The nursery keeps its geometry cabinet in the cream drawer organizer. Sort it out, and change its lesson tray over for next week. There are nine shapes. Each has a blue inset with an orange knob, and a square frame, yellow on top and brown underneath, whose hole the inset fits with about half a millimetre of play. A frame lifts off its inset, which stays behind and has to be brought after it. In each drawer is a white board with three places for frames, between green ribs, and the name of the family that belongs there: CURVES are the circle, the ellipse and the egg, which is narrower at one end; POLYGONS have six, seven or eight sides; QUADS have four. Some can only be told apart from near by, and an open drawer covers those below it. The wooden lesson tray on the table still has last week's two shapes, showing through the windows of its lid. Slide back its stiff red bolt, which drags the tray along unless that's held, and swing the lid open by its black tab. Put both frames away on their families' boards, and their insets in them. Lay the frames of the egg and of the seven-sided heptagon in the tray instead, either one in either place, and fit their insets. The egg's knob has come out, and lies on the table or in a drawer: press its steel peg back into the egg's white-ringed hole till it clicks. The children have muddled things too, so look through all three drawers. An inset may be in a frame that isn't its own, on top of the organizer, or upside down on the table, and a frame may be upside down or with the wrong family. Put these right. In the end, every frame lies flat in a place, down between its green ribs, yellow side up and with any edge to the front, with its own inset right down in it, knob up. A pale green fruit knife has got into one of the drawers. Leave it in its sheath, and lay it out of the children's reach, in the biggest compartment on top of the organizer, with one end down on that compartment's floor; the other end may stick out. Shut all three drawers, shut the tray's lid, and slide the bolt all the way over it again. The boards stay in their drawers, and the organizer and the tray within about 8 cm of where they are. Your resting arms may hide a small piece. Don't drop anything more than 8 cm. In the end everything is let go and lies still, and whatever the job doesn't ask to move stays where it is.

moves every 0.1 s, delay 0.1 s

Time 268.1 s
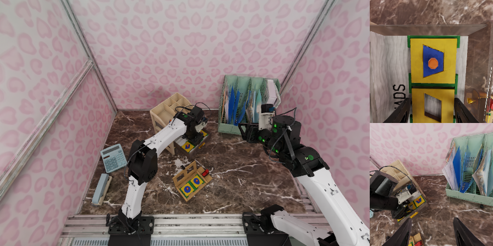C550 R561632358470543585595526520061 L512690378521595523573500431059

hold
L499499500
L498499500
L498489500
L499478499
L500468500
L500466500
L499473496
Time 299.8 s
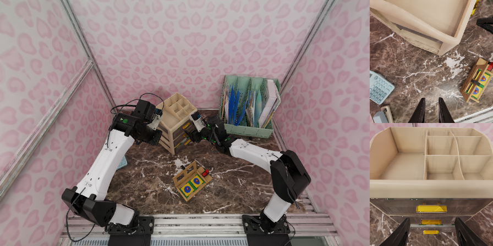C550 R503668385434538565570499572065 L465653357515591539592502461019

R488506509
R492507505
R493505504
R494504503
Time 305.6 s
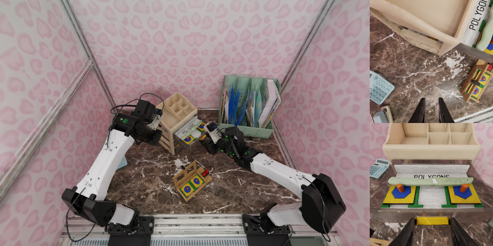C550 R521668367435542564570500572057 L465653357515591539592502461019

R498506499 L526489511504507502500
R498512499497500498500 L538484517505510503500
R498514499496500498500 L528486512505508502500
R504510495496500498500 L525488512505506502500
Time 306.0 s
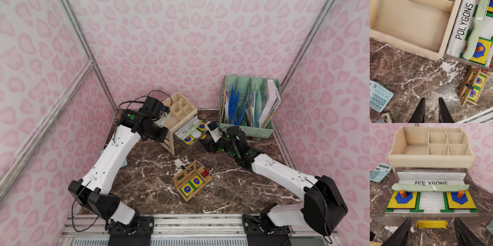C550 R521665368434538565570499572063 L472652360517590540589503455019

R509506491496500498500 L526490513505506502500
R512503488496500498500 L531487518506507502500
R515501486496501497500 L536491521505509503509
R516504487495501497500 L535494523505508503509
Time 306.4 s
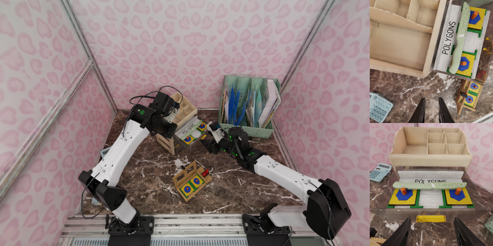C550 R523664366434538565570499571063 L483648365520588543585506448021

R514511488494501496500 L529496520504508503505
R523524491491505493500 L530500518504509503500
R530534492488508490500 L532502519504510504500
R532536494487509490500 L531502517504510504500
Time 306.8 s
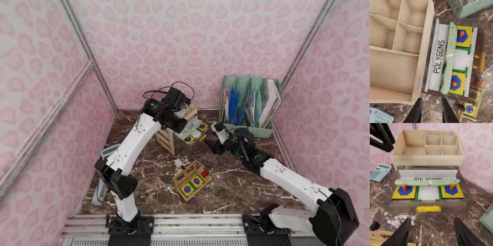C550 R528663363437539567572499569063 L493648372522587544581509442028

R536537494487511489500 L531508515503510504500
R539538494487513488500 L529513511503510504500
R539536494487513488500 L527512509503509503500
R542535492487514488500 L520512507504507501500
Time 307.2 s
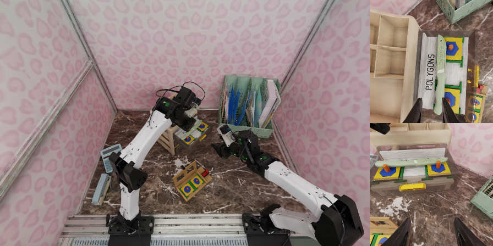C550 R537669362445548568578500563063 L502652376523587543576512436028

R542533491488514488500 L513512507504504500500
R541532489488514489500 L508512505504503500500
R530526491490510491500 L505503503505502499500
R525524491490509492500 L505496502506502498500
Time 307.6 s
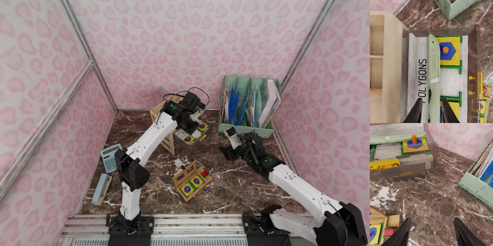C550 R549676361459558570586497552063 L506661377522589540572513432028

R522523491491508492500 L504491501507502497500
R522523491491508493500 L503489500506502497500
R521522491491508493500 L503489499506502497500
R519519492492507494500 L503489500506502498500
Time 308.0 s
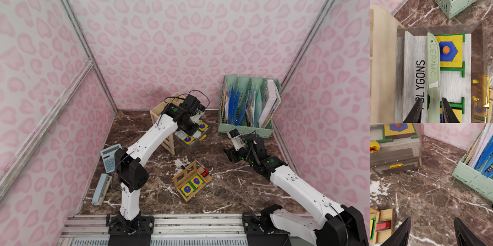C550 R555679360467563570588495546063 L507664378522588541572514432028

R516518493493506495500 L502491499505501498500
R515517493493505495500 L502490499505501498500
R515516493493505495500 L502490498505501498500
R514516493493505495500 L502489498505501498500
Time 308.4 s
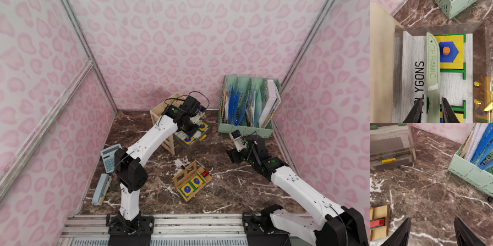C550 R558681359471566569590494543063 L507665378523588542572514432028

R512515493494505496500 L502488498505501498500
R510513493494504496500 L502487499504501498500
R508512493495503497500 L502486498504501498500
R507510494495503497500 L502486498504501498500
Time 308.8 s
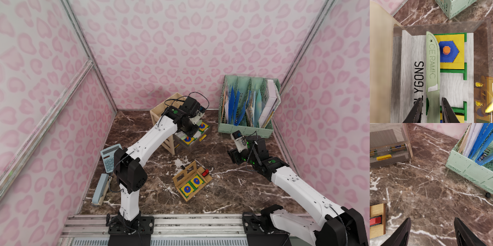C550 R560683359474568569591494541063 L507666378523588542572514432028

R506510495495502497500 L502486498504501498500
R506510495495502497500 L502486498504501498500
R505509496496502498500 L502487498504501499500
R503506497497502499500 L501491499503501499500
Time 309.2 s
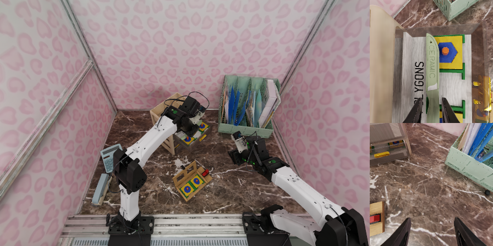C550 R561684358475569568591493540063 L507664378524587543572514432028

R502505499 L501496500
R501504499
R500503500 L500502501
R500502500 L500502501
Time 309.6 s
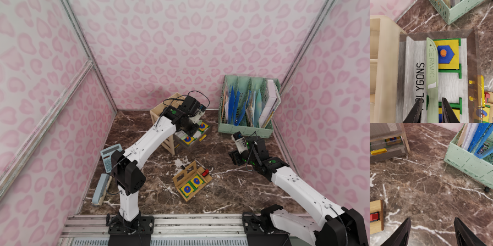C550 R562685357477571567592493539063 L507662378525586545572515432028

L500502500
L500502500
L500502500
L500502500
L500502500
L500502500
L500502500
L500502500
L500502500
L500502500
hold
L500502500
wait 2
L498507501498499502500
L497511502497499503500
L497511502497499503500
L497514502497499502500
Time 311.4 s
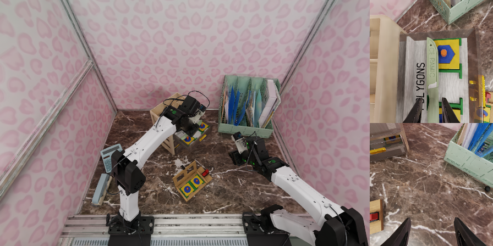C550 R562685357477571566592493539063 L507663378525586545571515432028

L498515501498499502500
L498514501
L499511502
L500507503
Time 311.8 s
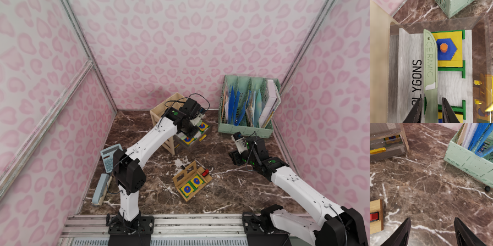C550 R562685357477571566592493539063 L507667377522588543571515431028

L500506503
L500504503
L500500503
L500497503
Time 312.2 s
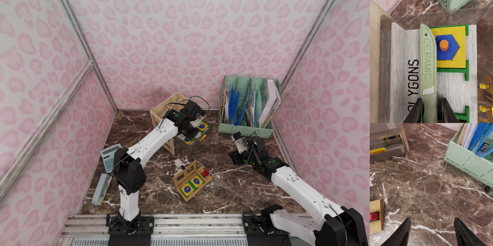C550 R562685357477571566592493539063 L507670377522588542571515431028

L499497502
L498496501
L498496501
L498496500
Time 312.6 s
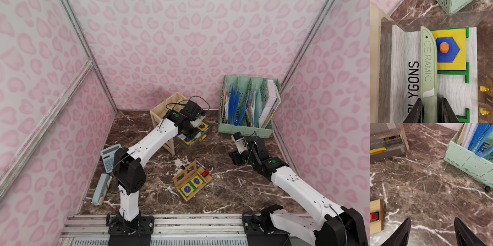C550 R562685357477571566592493539063 L507670378522588543571516432028

L498496500
L499496500
L499497500
L499497500
L499497500
L499497500
L500497500
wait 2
L500500500500500500480
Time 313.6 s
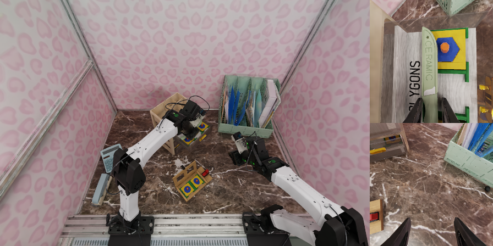C550 R562685357477571566592493539063 L507670378522587543571516432028

L500500500500500500480
L500500500500500500490
L500500500499500500492
L500500500500500500492
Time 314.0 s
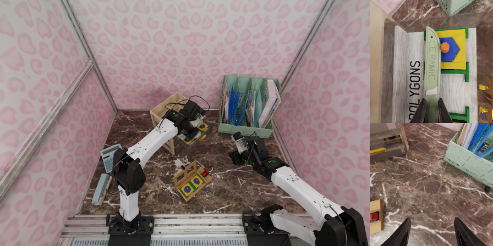C550 R562685357477571567592493539063 L507670378522587543571516432017

L500500500500500500492
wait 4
L500497500
L500494500501500499490
L500484500
L500474500
L500465500
L500468500
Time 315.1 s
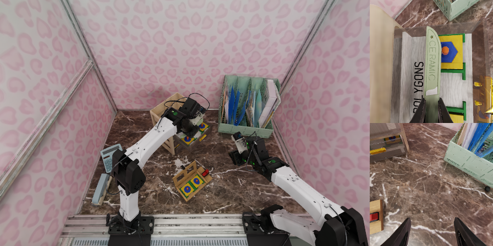C550 R562685357477571567592493539063 L507663378524586546572516432017

L498480500497499502490
L497491501495498503490
L494498507496491502490
L492497513499485499490
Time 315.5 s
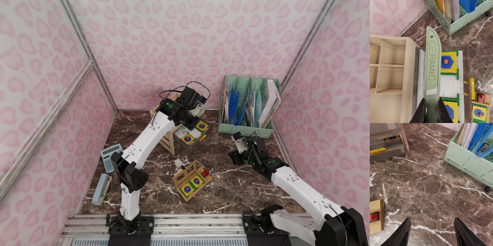C550 R562685357477571567592493539063 L508650379527582550572517433017

L491496517503480497490
L491495520505477495490
L492496521506476494490
L494493522508475492490
